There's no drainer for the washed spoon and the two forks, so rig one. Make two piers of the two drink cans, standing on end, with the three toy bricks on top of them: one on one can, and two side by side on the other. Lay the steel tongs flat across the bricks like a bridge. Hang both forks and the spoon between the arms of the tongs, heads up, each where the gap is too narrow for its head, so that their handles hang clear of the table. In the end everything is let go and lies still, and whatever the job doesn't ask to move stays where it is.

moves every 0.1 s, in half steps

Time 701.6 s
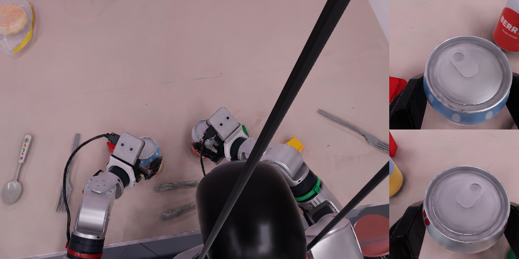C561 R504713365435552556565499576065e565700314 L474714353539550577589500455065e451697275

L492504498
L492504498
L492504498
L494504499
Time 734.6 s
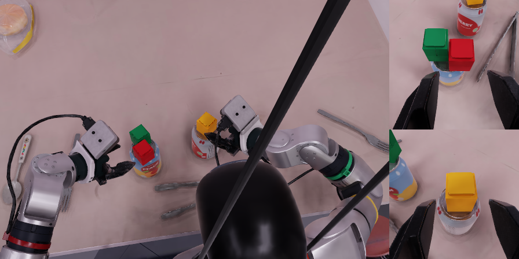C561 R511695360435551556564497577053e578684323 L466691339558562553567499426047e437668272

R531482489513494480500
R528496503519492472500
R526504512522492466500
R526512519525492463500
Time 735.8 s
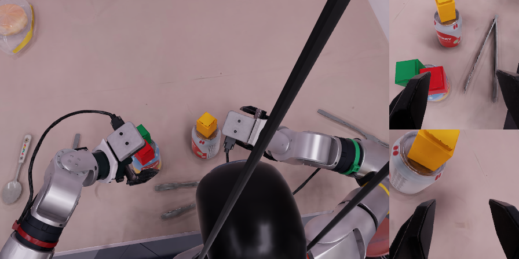C561 R523698365455561565529441575053e582670325 L480687335562564546555506417065e437667276

R523508516514492475500 L570528471494520507500
R522514513514490475500 L567540477492520506500
R524512518515492473500 L565552478490518506500
R521506517516492475500 L559556483490516506500
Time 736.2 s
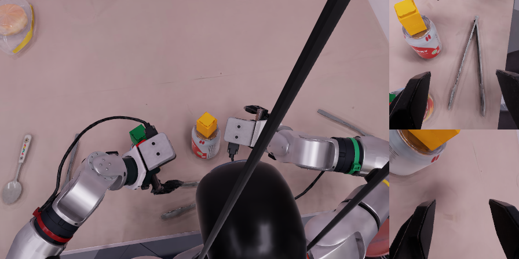C561 R526700366460562567514432572053e583666325 L492692332566566536543507410065e439670282

R524506518514492475500 L556562489490516508500
R527508517515490473500 L554564496490514508500
R525506516514490475500 L547562501490512508500
R518506512510494484500 L529546499492508506500
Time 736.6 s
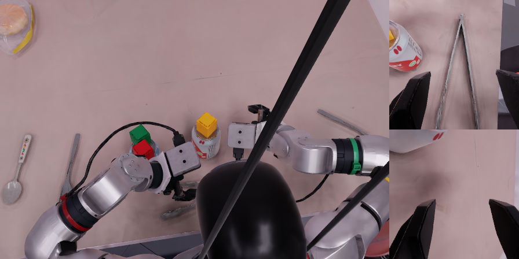C561 R529702368464563569499426567053e584663325 L502701331567569527535503406065e442675290

R518502512509496488473 L519540505492506506500
R516500512509496488473 L519536507495506505500
R515498514509496488485 L523534507495506503500
R512500511507496489500 L519528505497506503500
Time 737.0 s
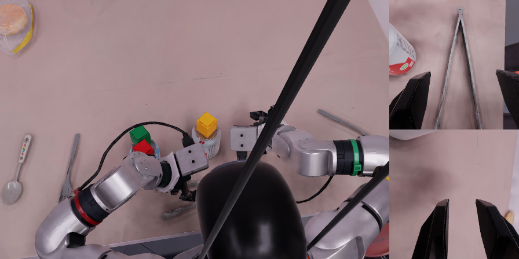C561 R530703368465563569492425565026e584662324 L504706332566572524533501406065e444678294

R514498511506498491500 L518522504497506503500
R514496511506500491500 L514518503
R511496513508500494500 L514516503
R511496513508500494500 L514516503498504501500
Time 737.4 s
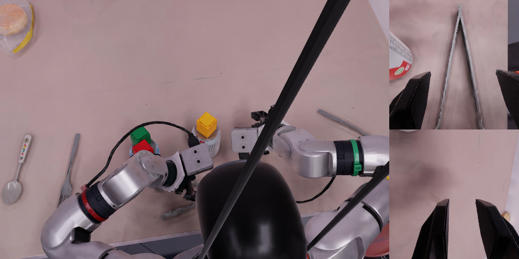C561 R532703369467564569486424563026e585661324 L507709333565573521531500405065e446679296

R512496511506500493500 L516514504
R512494511505502495500 L512512501500506500500
R510494511 L511508498
R508494510 L507504497
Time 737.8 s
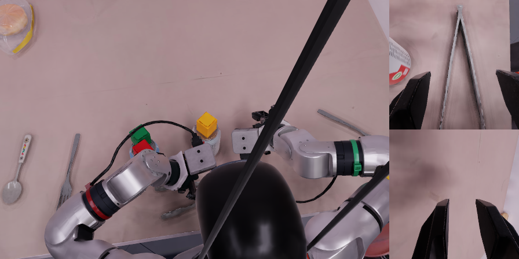C561 R532704369467564570483424562026e585660324 L508711334565573520530500404065e447680297

R508494510 L505504497
R508494510 L507502497
R506494508 L505502497
R505496505 L505502497
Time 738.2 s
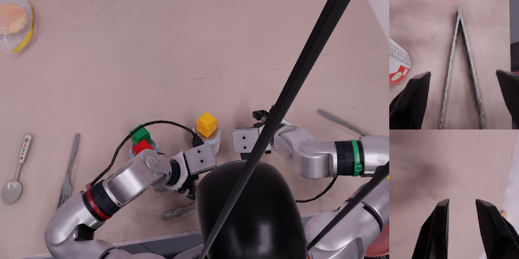C561 R533703369468563570484423562026e585660324 L508711334565573520529500404065e447680297

R503498505 L505500497
R501498504 L502500499
hold
hold
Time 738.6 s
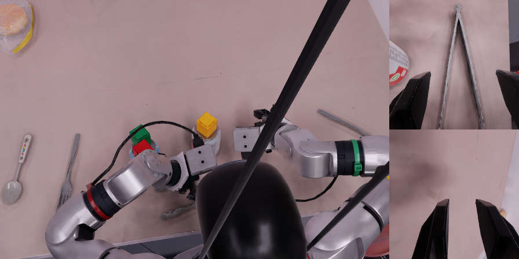C561 R533703370468563571484423561026e585660324 L508711334566573519529500404065e448680297

hold
R502502500503496495500 L506508501
R506504501506492491500 L510518502
R515512499510484484500 L517534506
R522518501513482478500 L520548509
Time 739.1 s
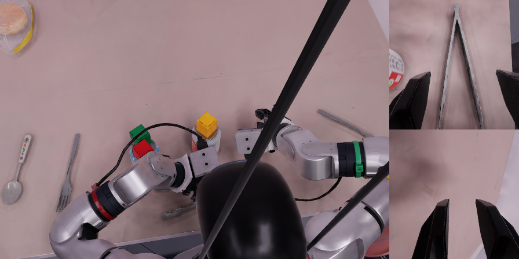C561 R535704371468561573476421556026e586659322 L511715334566573519528500404065e449682298

R527522500517476473500 L518548510
R529524501519472470500 L514544510
R536524502520472468500 L511536507500500502500
R535526500518470467500 L511530505
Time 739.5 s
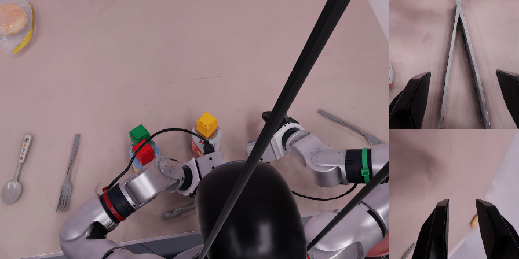C561 R540707371467558575454421541026e589658319 L514722335566573519528500404065e452686299

R539526501516470467500 L507524504
R543528500514470466500 L507518504
R546528498514470466500 L505514503
R548528499514470468500 L504512501
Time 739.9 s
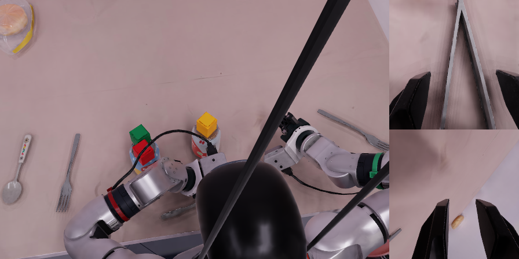C561 R547709372465556575436427524026e592656315 L515724336566573518527500404065e453687299

R554528498512468468500 L502508500
R558526499510468467500 L502506499
R560528498508468467500 L502504499500500500460
R562526498508470467500 L502502499500500500460
